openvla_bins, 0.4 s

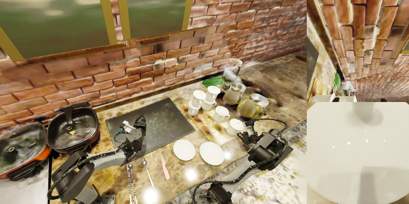R 614 228 946, -25 -9 96, 95 -21 22, 28. L -65 98 799, 11 -71 70, 2 -70 -71, 41. Camera 900, 1 -69 -72

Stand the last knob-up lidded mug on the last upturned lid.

128 122 121 128 127 129 0 128 128 128 128 128 128 113
